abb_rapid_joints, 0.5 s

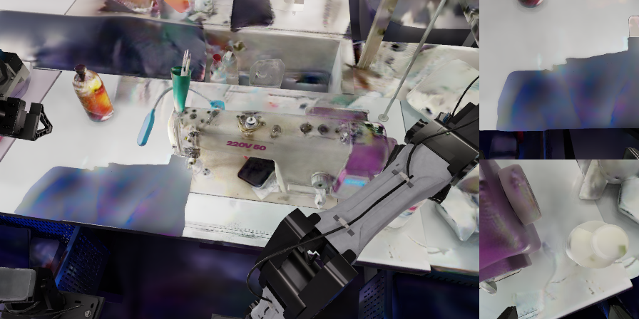R joints -46 95 99 -66 -12 -20, 299 -490 245, 46 -19 -86, -39 -92 -1, 63. L joints 12 76 99 -85 5 12, 272 271 309, 47 0 -88, -2 -100 -1, 92. Camera -101 -206 809, 57 8 -82, 14 -99 0
T_ROB_R: MoveAbsJ [-45.9,94.8,98.5,-65.7,-11.6,-20.0], vmax, fine, tool0;
T_ROB_R: g_MoveTo 62.7;
T_ROB_L: MoveAbsJ [11.8,76.5,99.4,-84.9,5.2,11.6], vmax, fine, tool0;
T_ROB_L: g_MoveTo 92.2;

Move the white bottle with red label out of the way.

T_ROB_R: MoveAbsJ [-48.7,98.9,103.4,-63.6,-13.3,-20.1], vmax, fine, tool0;
T_ROB_R: g_MoveTo 61.8;
